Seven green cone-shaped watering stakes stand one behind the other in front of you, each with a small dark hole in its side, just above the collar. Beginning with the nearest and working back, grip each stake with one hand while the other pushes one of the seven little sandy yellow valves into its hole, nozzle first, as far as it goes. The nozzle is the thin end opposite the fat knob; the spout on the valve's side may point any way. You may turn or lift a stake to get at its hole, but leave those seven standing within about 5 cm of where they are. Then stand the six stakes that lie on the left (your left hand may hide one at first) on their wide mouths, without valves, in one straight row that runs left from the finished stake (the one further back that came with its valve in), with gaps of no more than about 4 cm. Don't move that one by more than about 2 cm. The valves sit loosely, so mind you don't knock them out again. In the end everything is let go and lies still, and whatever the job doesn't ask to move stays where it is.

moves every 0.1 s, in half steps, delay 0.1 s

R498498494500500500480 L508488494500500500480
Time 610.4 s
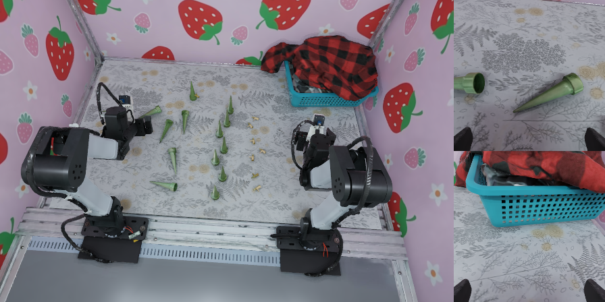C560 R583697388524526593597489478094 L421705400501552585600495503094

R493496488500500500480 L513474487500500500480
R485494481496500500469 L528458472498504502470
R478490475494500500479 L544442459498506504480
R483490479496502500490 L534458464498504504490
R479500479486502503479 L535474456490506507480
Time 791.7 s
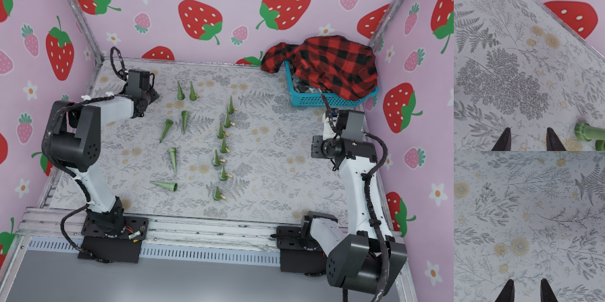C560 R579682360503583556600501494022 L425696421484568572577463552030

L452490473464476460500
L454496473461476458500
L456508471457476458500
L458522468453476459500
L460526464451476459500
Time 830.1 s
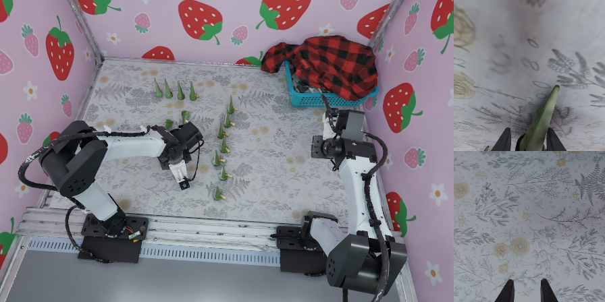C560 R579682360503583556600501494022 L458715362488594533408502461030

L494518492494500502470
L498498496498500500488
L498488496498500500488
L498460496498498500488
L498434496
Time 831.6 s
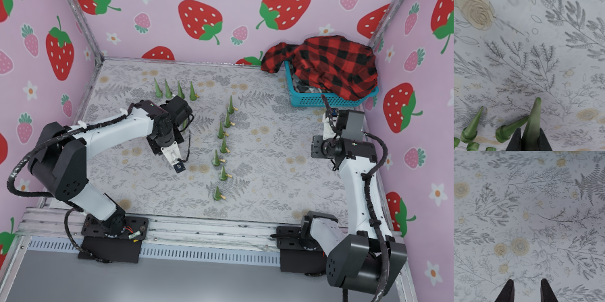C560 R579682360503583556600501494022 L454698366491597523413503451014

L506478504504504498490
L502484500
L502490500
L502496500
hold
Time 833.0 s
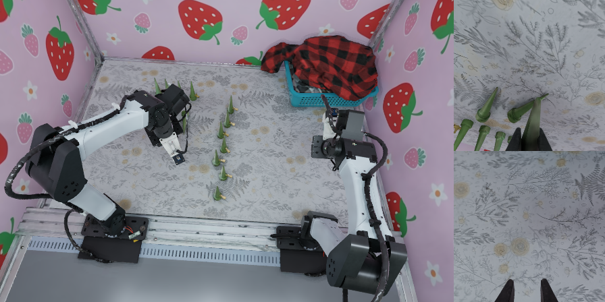C560 R579682360503583556600501494022 L454688374497597526415511448014

L488498541479484483490
L490502535473480478490
L491498553470474470490
L488496563472468466490
L489504555470468464490
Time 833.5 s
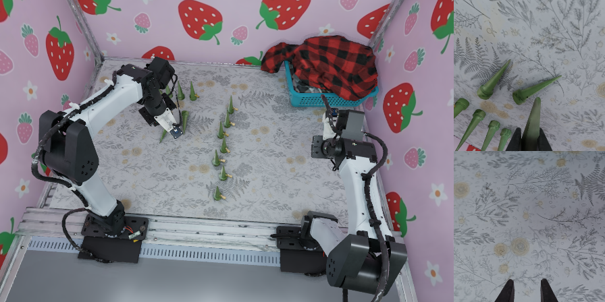C560 R579682360503583556600501494022 L451684387508598517426518435014

L491506551470468460490
L489510551470466460490
L489512553469464458490
L489514551469464456490
L489516551467464456490
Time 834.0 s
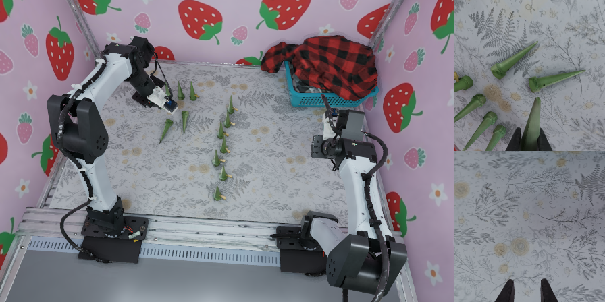C560 R579682360503583556600501494022 L446683401527596510446524419014

L487518549467466454490
L487518549469466452490
L487520547469466452490
L487520547469464450490
L487520549471464450490
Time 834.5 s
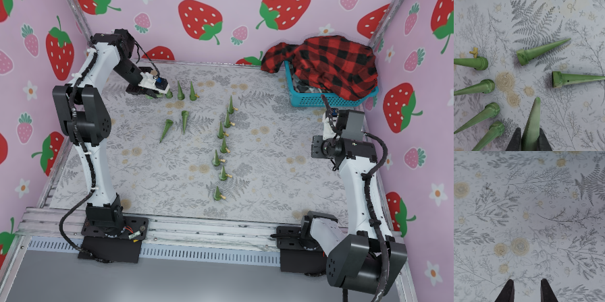C560 R579682360503583556600501494022 L440685414548587507471524407014

L487522547471466448490
L485522547471466448490
L483522547471466446490
L483524547471466444490
L483524547472466442490
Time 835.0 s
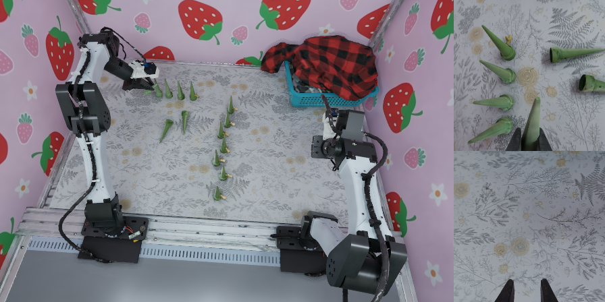C560 R579682360503583556600501494022 L434689425567573511496519402014

L483524547474468441490
L481524547474468441490
L479524551478470439490
L477526551478470437490
L475530552482472437490
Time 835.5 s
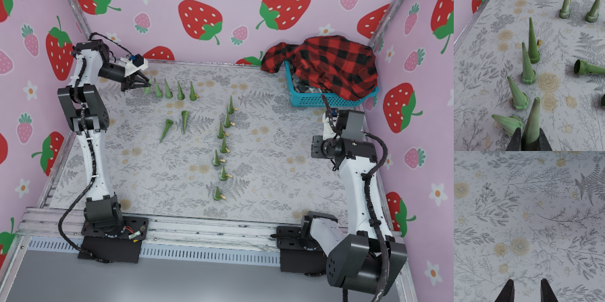C560 R579682360503583556600501494022 L429694433582555517516506402014

L473534554484472437490
L479542547489476447490
L482558537489482455490
L489562525492490466490
L491554517497494476490
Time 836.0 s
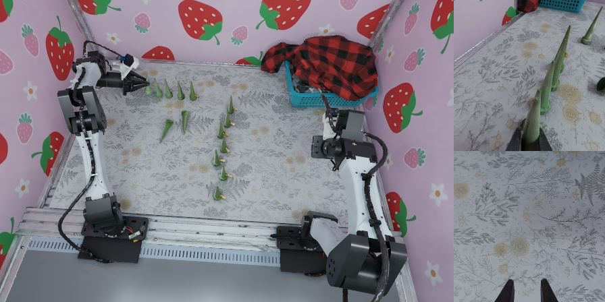C560 R579682360503583556600501494022 L425702441590533528532493405014

L492542506497498480490
L494532498495498484490
L494526496495498484490
L494520496495498486490
L494518494495498486490
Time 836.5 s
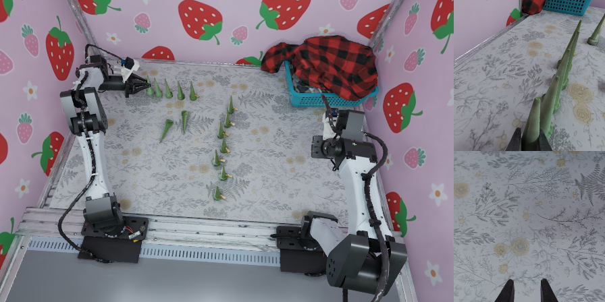C560 R579682360503583556600501494022 L426706442591531529532492406014

L494514496495500486490
L494514494495500488490
L496512496496500492490
L498510498496500498518
L502510498496500500518
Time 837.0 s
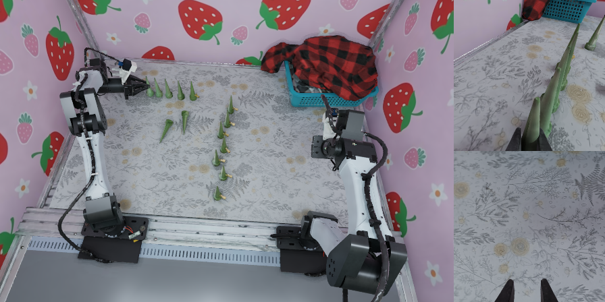C560 R579682360503583556600501494022 L425706442592525529532489406016

L492502494498500502515
L482488493
L467472486
L455464477
L465470448
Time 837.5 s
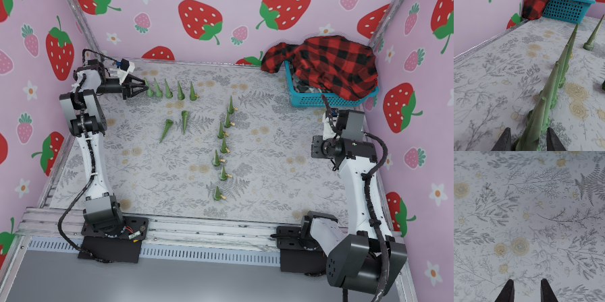C560 R579682360503583556600501494022 L421704441592526529533489406030

L479482423
L502490406501510512500
L515466411516516527500
L520454425529524542500
L524460426531528552500
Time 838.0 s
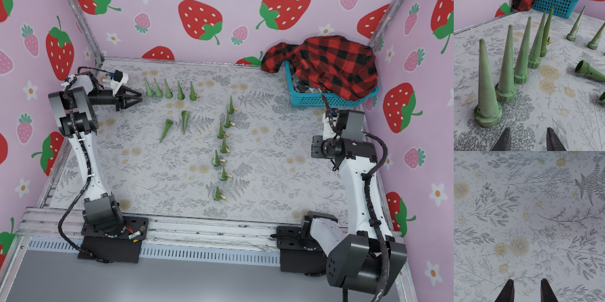C560 R579682360503583556600501494022 L419707425592530525530485406030

L524476432531530556500
L528494432528532558500
L532500438526532561500
L533500444526532561500
L533498450526532561512
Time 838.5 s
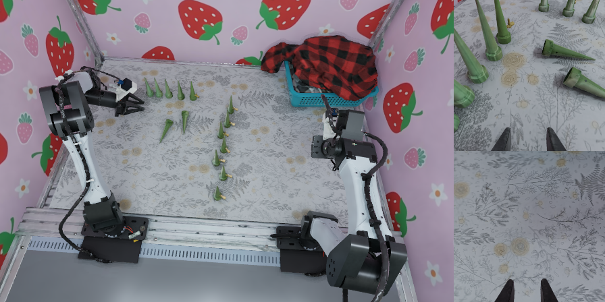C560 R579682360503583556600501494022 L425705412584552514515503401030

L531496456526530561512
L532496462524530561517
L530496466524528561511
L530496472524528561506
L531494474524526559500
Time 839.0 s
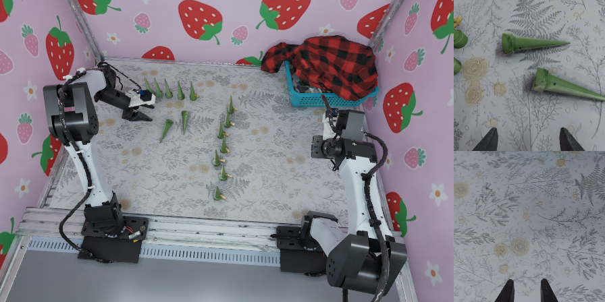C560 R579682360503583556600501494022 L435705404567574506493515401052

L529492482522524559500
L527490486522524559500
L526490492522522559500
L524488495522520559500
L522484499524520559500
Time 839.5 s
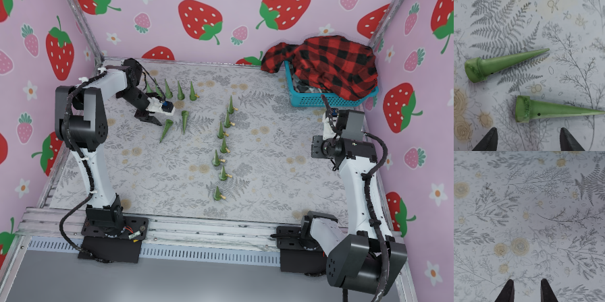C560 R579682360503583556600501494022 L446706400543590502468517407052

L518478505526518559500
L517470513528518558500
L517464521529518556500
L515464523529518556500
L513474519525518557500
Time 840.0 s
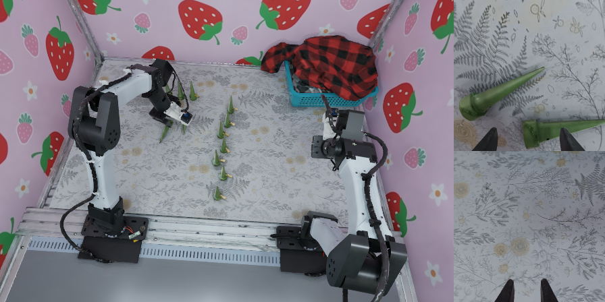C560 R579682360503583556600501494022 L456704400516598508447515416052

L511486517524518559500
L509496515520518559500
L495498512517512547500
L491496515516508541500
L489492517516506535500
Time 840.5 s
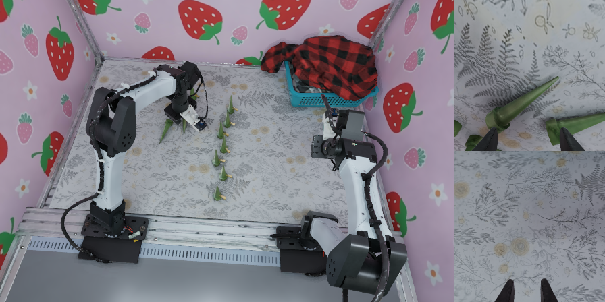C560 R579682360503583556600501494022 L463704400493599515434506426052

L495492518516508533500
L499494516514508529500
L497496512514506525500
L491498513511504519500
L487500513511502517500
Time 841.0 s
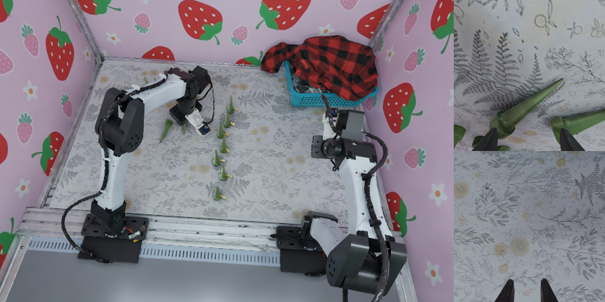C560 R579682360503583556600501494022 L465706401483597518430501428052

L489500513511502515500
L491498513511502513500
L491496511511502513500
L490494509511502511500
L490494509509502512500
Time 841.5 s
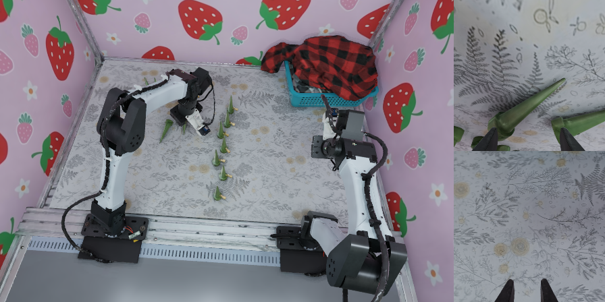C560 R579682360503583556600501494022 L464707402481596520430501428052

L490494507509502512500
L490494507509502512500
L492494504507502510500
L492496502504500508500
L492496502
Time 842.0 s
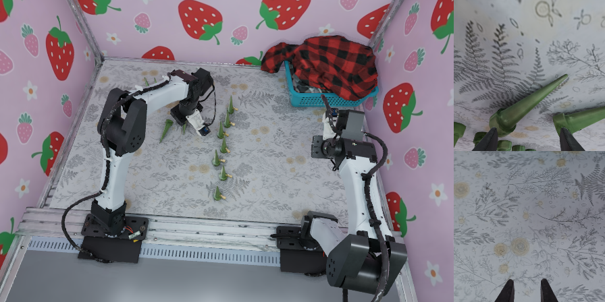C560 R579682360503583556600501494022 L464707403478595522430500429052

L494498500
hold
hold
hold
hold
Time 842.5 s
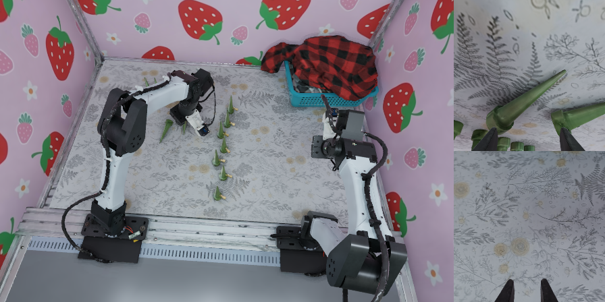C560 R579682360503583556600501494022 L463707403476594523430499429052

L502502500
L502508502
L500518502
L500528504
L498538506
L500544508
L500546508
L500544506
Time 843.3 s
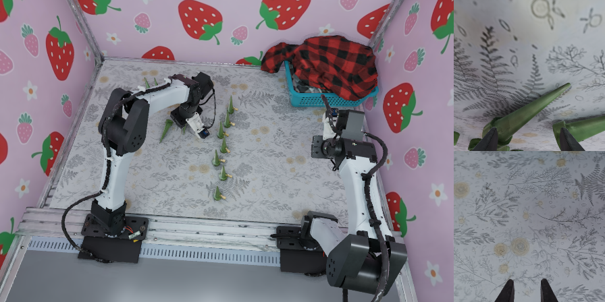C560 R579682360503583556600501494022 L463711403476594523430499429052

L500536506
L500530506
L500520506
L500516506
L498512504
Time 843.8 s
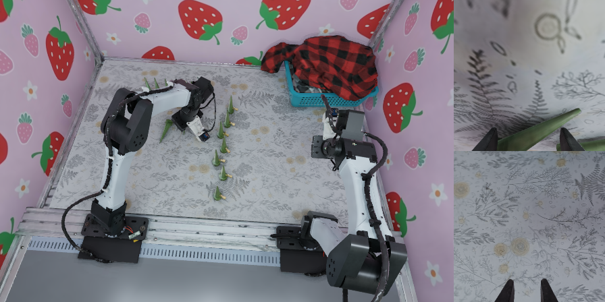C560 R579682360503583556600501494022 L463716403476594524430500429052

L498512502
L496512500
L496512500
L498512500498500500489
L500508500498500498489
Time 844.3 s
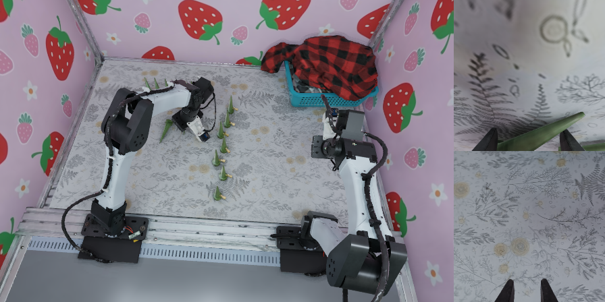C560 R579682360503583556600501494022 L463716403476594524430500429048

L500508498498500498483
L500506498498500498488
L500506498498500498464
L500508498498500498469
L502492498498500498489
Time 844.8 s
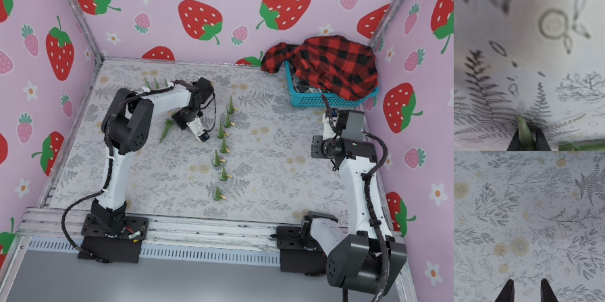C560 R579682360503583556600501494022 L463716403475594525429500429012

L502480498498500496489
L502448498498498494489
L502418500498498492490
L489392513501494486490
L475376524505490480490
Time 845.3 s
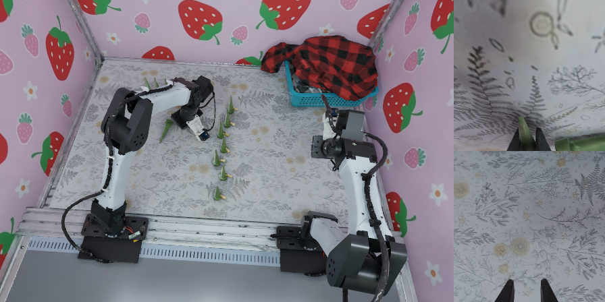C560 R579682360503583556600501494022 L463713403477595521430499429012

L467384524505486476490
L469392522506486474490
L489416511507492478490
L502434502507498486490
L510442501507502490490
